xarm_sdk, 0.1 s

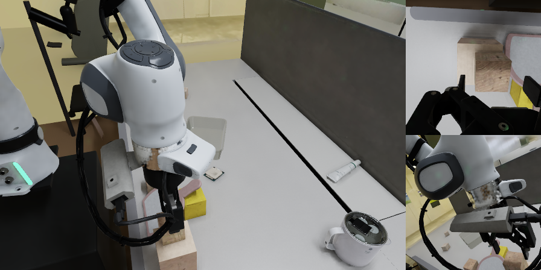R 326 -300 148, 0 0 -100, 0 100 0, 80. Camera 283 -641 607, 25 76 -60, 95 -31 1
arm.set_servo_cartesian([325.8, -299.7, 147.6, -180.0, -0.2, -179.9])
arm.set_gripper_position(772)

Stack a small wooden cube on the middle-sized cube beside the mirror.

arm.set_servo_cartesian([326.0, -299.2, 148.6, -180.1, -0.1, -179.9])
